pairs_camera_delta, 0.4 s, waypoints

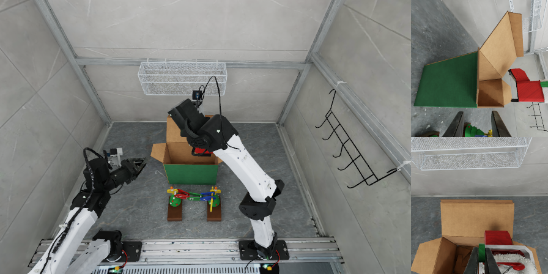R -35 -56 659, -7 -31 95, 100 3 8, 6. L -257 105 747, 59 -38 72, 45 -58 -68, 32. Camera 876, 2 -65 -76

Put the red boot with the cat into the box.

R: position x=-3 y=+3 z=+6 rotation rx=+1.0 ry=+2.8 rz=+0.2 grip=-6 | L: position x=+0 y=+0 z=+0 grip=-1
